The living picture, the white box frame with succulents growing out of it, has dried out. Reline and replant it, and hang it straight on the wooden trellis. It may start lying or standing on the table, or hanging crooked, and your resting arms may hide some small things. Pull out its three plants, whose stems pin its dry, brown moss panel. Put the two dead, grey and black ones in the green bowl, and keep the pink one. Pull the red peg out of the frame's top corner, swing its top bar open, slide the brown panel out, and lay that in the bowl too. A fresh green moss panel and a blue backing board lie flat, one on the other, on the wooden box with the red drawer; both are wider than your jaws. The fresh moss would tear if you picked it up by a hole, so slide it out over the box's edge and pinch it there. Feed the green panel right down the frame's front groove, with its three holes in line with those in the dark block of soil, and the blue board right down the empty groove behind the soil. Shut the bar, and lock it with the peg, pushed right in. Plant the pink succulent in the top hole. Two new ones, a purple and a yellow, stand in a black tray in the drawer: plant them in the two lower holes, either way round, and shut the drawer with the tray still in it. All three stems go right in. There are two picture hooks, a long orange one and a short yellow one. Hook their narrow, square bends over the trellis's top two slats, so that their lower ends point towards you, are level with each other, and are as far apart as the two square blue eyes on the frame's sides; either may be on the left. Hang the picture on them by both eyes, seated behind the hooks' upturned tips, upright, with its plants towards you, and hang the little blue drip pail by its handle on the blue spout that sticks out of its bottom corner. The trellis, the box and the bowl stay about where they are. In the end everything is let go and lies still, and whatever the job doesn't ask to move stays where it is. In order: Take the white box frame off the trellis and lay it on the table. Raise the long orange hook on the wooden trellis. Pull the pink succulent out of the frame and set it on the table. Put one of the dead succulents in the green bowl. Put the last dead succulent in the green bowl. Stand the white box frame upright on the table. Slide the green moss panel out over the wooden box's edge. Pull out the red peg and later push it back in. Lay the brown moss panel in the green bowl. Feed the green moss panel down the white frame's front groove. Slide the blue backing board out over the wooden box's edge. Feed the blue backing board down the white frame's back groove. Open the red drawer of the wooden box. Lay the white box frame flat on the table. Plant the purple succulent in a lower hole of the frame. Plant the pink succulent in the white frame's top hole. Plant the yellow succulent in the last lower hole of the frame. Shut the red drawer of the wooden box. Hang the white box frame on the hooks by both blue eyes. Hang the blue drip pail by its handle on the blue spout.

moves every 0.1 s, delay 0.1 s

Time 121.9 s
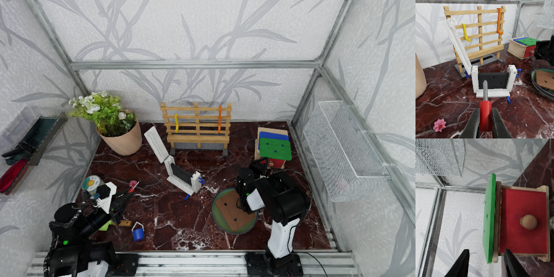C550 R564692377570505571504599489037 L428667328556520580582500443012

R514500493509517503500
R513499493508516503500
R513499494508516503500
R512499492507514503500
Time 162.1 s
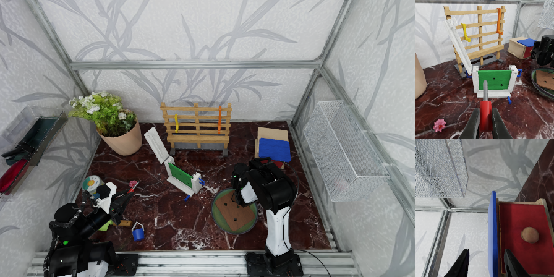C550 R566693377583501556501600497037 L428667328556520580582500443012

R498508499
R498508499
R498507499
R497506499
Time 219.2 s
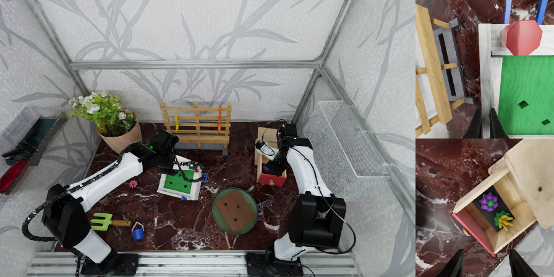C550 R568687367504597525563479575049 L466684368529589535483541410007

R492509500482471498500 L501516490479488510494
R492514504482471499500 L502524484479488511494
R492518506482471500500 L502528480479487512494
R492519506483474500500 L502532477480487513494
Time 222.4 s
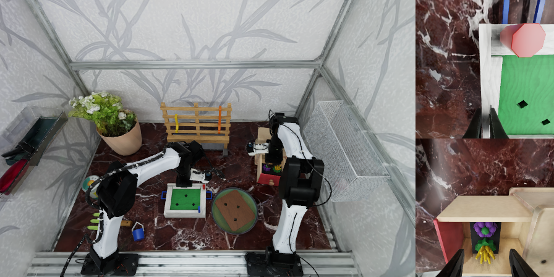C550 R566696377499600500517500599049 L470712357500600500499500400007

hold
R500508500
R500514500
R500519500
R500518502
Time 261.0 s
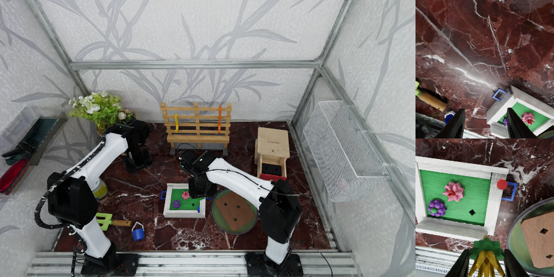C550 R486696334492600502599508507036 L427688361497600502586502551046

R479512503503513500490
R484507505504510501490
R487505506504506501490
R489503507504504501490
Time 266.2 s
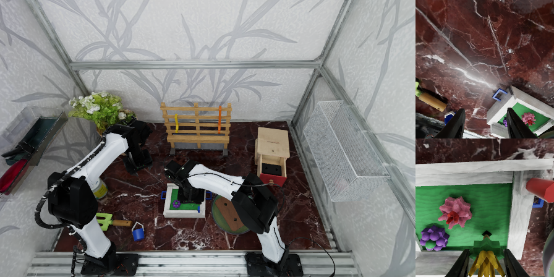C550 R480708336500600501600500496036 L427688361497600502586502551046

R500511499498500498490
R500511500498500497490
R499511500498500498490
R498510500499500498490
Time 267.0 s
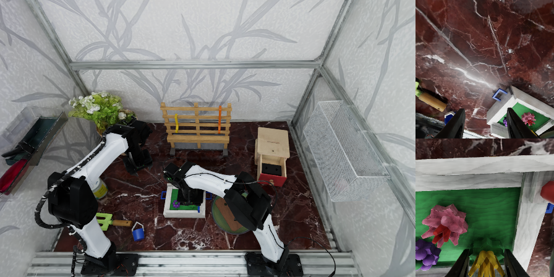C550 R480714336504600498600496496036 L427688361497600502586502551046

R499505500
R499505500
R499505500
R499505500
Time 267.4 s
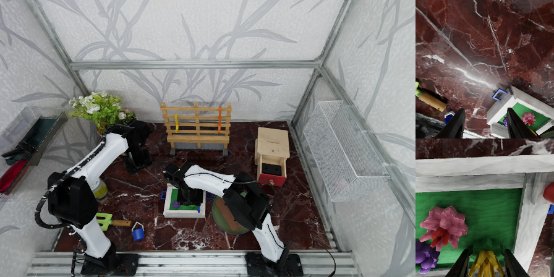C550 R480714336505600497600495496036 L427688361497600502586502551046

R500505500
R499505500
R499505500
R500504500
R500504500
R500504500
R500504500
R500504500
R500504500
R500504500500500500514
R499504500500500500511
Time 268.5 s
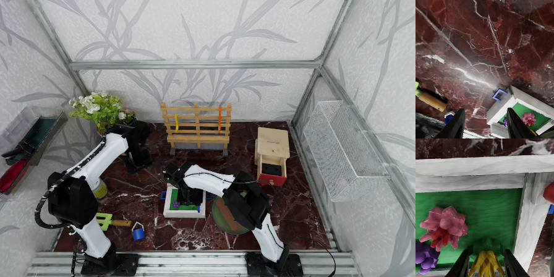C550 R480714336505600497600495496036 L427688361497600502586502551046

R499504500500500500510
hold
hold
hold
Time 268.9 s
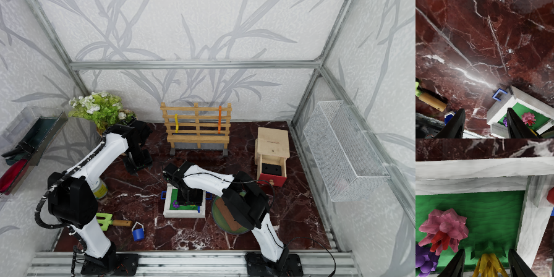C550 R480715336505600497600495496046 L427688361497600502586502551046

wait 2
R501495499501500501500
R500488499502500503500
R500479499503500505500 L504501500500504500484
R501469499505500507500 L508501499500508500484
R500465499505500508500 L513503499500516500491
R500461499506500508500 L517505499500522500500
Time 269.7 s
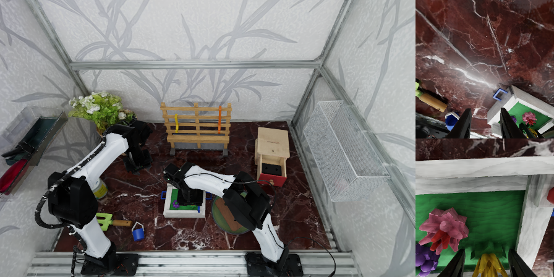C550 R480714336503600498600497496046 L428689361497600502588502547031

R510459504506501507500 L520506499500527500500
R520461508506501506500 L520506500500528500500
R534461513507502506500 L518505500500526499500
R541461517508502506500 L516504501500524499500
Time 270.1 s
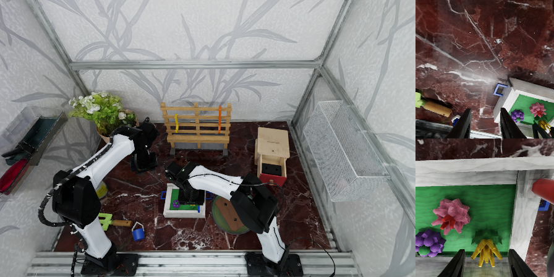C550 R483709337497600502600503496047 L434691360497600501598503520031

R544460520509502506500 L515503501500522499500
R547461519510502504500 L515503501500521499500
R549463518510502503500 L516502501501521499500
R548463517511501503500 L516501502501521498500
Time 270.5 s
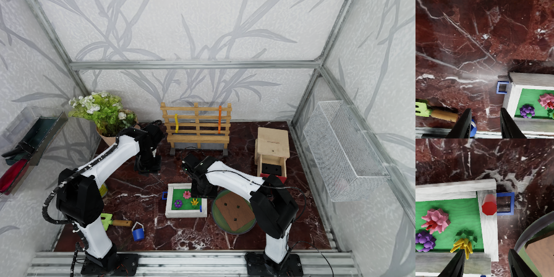C550 R497703342493599507599508493047 L437692359497600500600503500031

R534468512509500503500 L513499503501515498500
R534470511510500502500 L513500503501515498500
R538472510511500502500 L514500503501516498500
R546471511512501502500 L517499503502518498500
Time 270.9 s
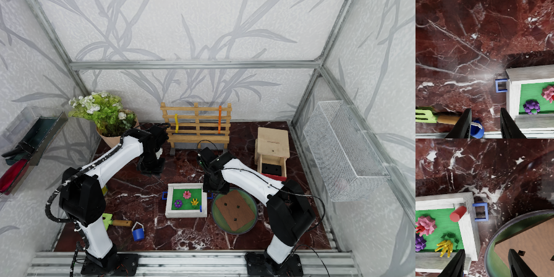C550 R507700345491599513599510492047 L440694358496600500599504485031

R537471510511501502500 L515498504502514498500
R536471510512501501500 L515497505502515498500
R538475509512500501500 L515497505502516497500
R547476508513501500500 L517497506502518497500
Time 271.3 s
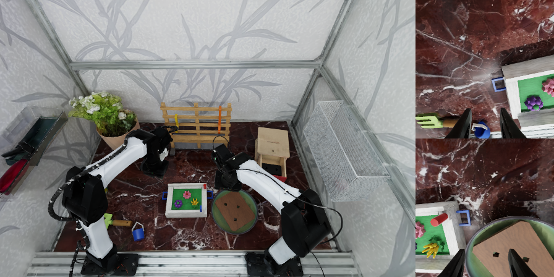C550 R516697348490598519599512492047 L442695357496600499596503473031

R537476507511501500500 L515496505503514497500
R535478507513501499500 L516496506502515497500
R538482508514500499500 L517496505502516497500
R547485507514502498500 L518497505502518497500
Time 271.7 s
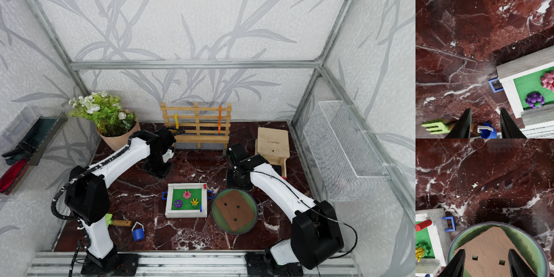C550 R527696349490596525599512491047 L445696358496600500591503459031

R537481507513502498500 L515497504502514497500
R533482508514501497500 L516497505502515497500
R536487508515500496500 L517497505502516497500
R546491507515502495500 L519497505502518497500
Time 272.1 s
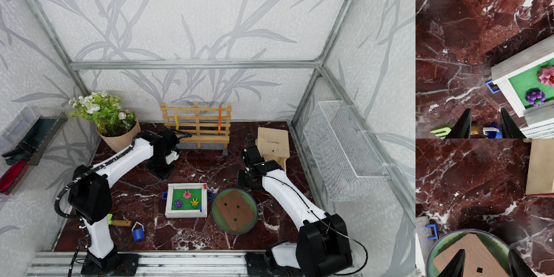C550 R538697351493594533599511489047 L447697357496600499585503447031

R536487507513502496500 L516496505502514497500
R533487509515501495500 L516496505502515497500
R535490510515501494500 L517496505502516496500
R544495507516502492500 L519497504502518497500
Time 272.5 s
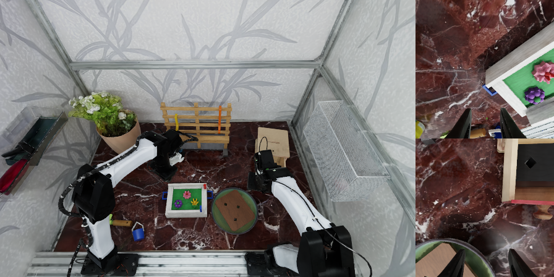C550 R550700352498592539599508487047 L450697357496600499576502435031

R534490508514502494500 L517497504502514497500
R532490510515501493500 L517497505502515497500
R534492513516501492500 L517497505502517496500
R539496511515502491500 L519497505502518496500
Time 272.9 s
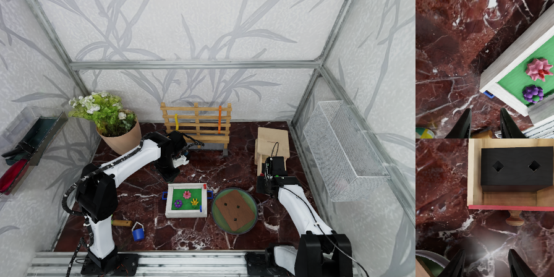C550 R560704352504589545599504484047 L453698357496600499566502425031

R531502518513502493500 L522498504501522496500
R520504527513500495500 L525498504501526497500
R513499535511500496500 L526499504501528497500
R512492538509500497500 L526499502501530497500
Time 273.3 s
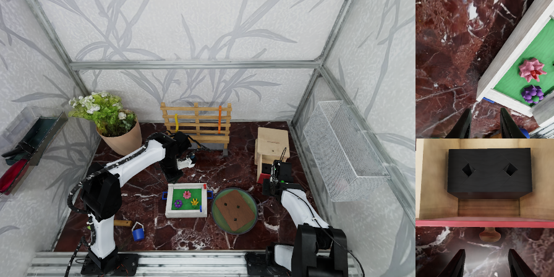C550 R567712355508587548599500483047 L458700357497600499548501412031

R513481547510501498500 L525499502501529497500
R514473556511501498500 L524499502501529497500
R513471549512501498500 L519498503501522497500
R512472549511501498500 L517498503501519497500
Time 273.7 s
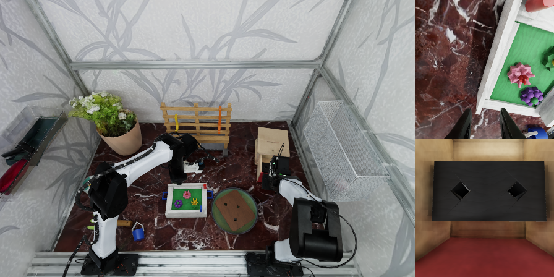C550 R569715366509588547599499483047 L464701357497600499521500402031

R512471548511501498500 L515497503501516497500
R513471549511501498500 L515496503501515497500
R512471545511501498500 L515496502501513497500
R511471539510501498500 L513496502501510497500
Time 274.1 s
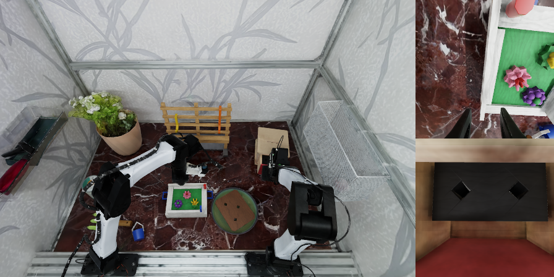C550 R571715376509587548599499483047 L466702357497600499508500400031

R511471536510501499500 L512496502500508497500
R510471531510501499500 L510496502500506497500
R509471527510501499500 L510496502500506498500
R509472525509501498500 L509496500500505498500
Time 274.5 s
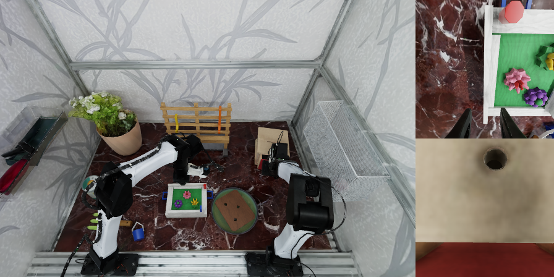C550 R572715381509587548599499483047 L467702358497600499503500400031

R509472526509501498500 L509495500500505498500
R508471523509501499500 L508495500500504498500
R508472522509501499500 L507495500500503498500
R509472522509501499500 L507495500500502498500
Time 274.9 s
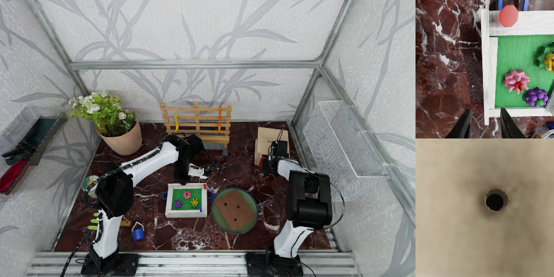C550 R572715383509587549599499483047 L468702358497600500500500400031

R509472522508501499500 L506496500
R508472520508501499500 L506496500
R507472516508501499500 L504498499
R507472514508501499500 L502499498
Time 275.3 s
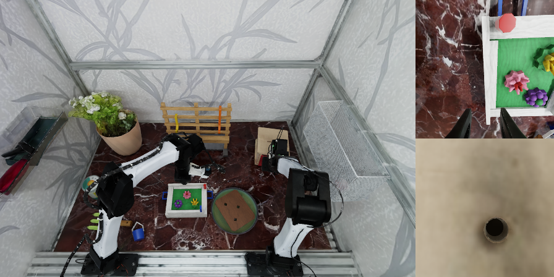C550 R573715385509587549599499483047 L469701358498600500499500400031

R507472514508501498500 L501500498
R507472514508501499500
R507474513508501499500
R505478510507501499500
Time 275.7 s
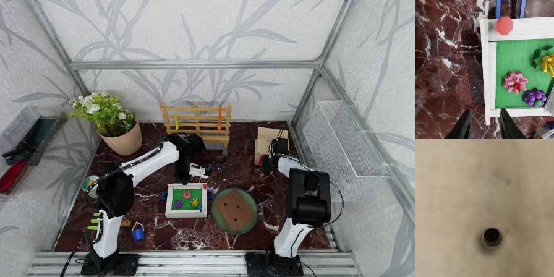C550 R574713387509586551599499483047 L469701358498600500499500400031

R503482507506500499500
R501487505504500499500
R501492504
R501497502
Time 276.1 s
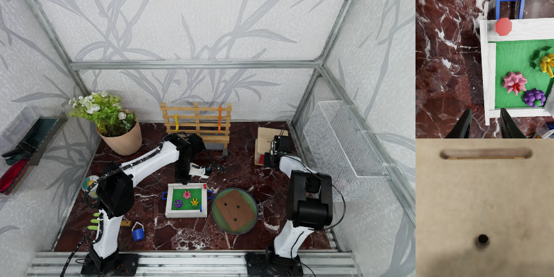C550 R574709388510583554598499483047 L469701358499600500499500400031

hold
hold
R499496497 L502509500501499499500
R499494493 L503516499
R498494492 L504518499501498499500
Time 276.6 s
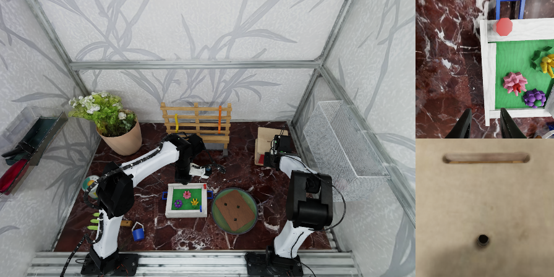C550 R574706388510582556598499483047 L469704357498600499499499400031

R497496488 L505515501502498498500
R496501484 L506513503502497498500
R495504482497500500500 L505513503502497498500
R494507481496499501500 L504512502502498499500
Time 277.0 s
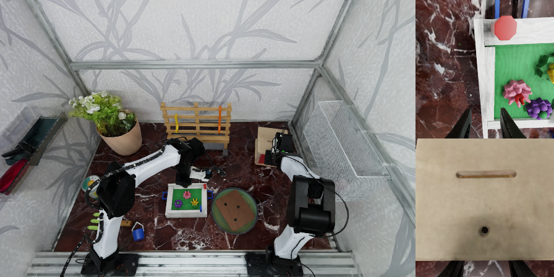C550 R574702388511580559598500483047 L470707357499600500500500400031

R494511480494499501500 L503512501
R494515479493500501500 L503512501
R494516478492500501500 L502512502
R494518477491500501500 L501512502
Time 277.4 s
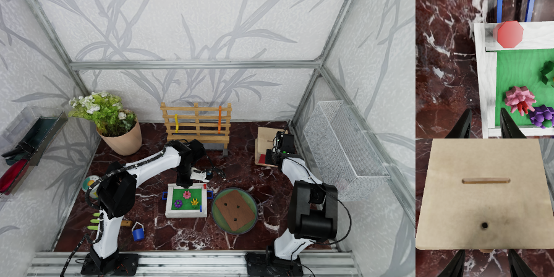C550 R574699387511578561598500483047 L470709357500600501499501400031

R495519478491500501500 L500511501
R496522479490500502500 L500508501
R496524479490500502500 L500506501
R495524480490500502500 L500506501
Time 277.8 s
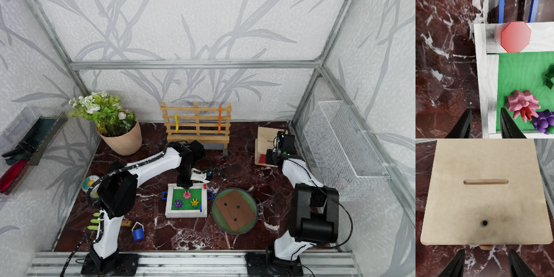C550 R574697387511577562598500483047 L470710357500600501499501400031

R494524480490500501500 L500506501
R495523481490500501500 L500506500
R496520483491500501500 L499505500
R497513489494500501500 L499503500
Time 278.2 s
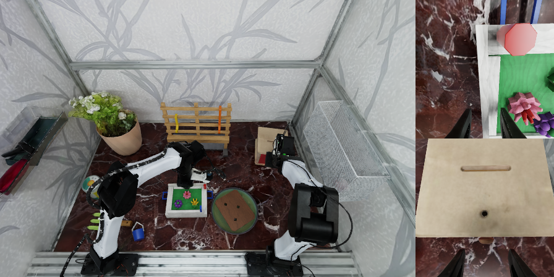C550 R573702382510581557598500483047 L470712357500600501500501400031

R498508494496500501500
R499504498
R499502500
hold
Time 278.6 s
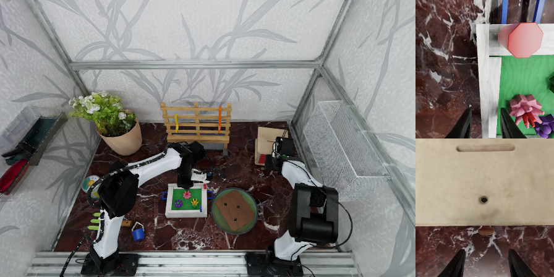C550 R573703381510583555598499483047 L471712357500600501501501400031

R499501502
R499501502
R500500502
R500500502
R500500502
R500500502
R500500502
R500499502
R500499502
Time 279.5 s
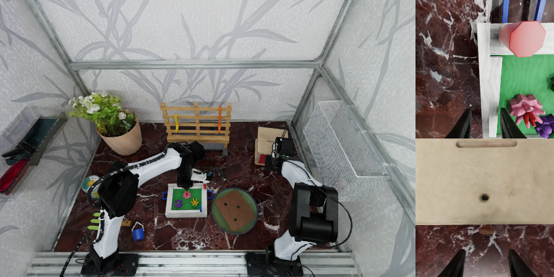C550 R573704381510583554599499483047 L470712357500600501501501400031

R500498502
R500498502
R500498502 L500500500500500500469
R500498502 L500500500500500500469
L500500500500500500488
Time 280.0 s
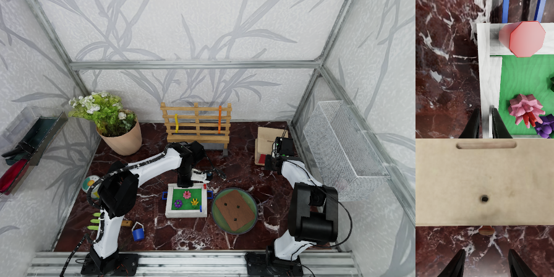C550 R573703381510583555598500483047 L470712357500600501501501400007

L500500499500500500494
L500500499500500500494
L500500500500500500494
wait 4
L500490499
L500481499
L497469499507500500494
L494458498513500500494
L491452498521501499494
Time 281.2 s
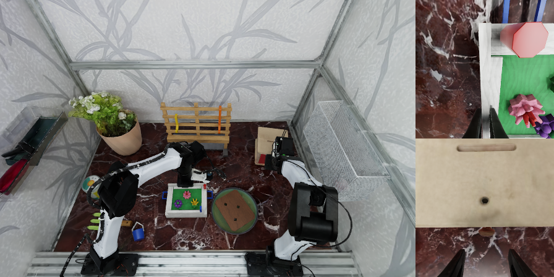C550 R573703381510583555598500483047 L470711357499600503501503400007

L489448498527501498494
L493448507530500496494
L500448517533499494494
L507449526534498494494
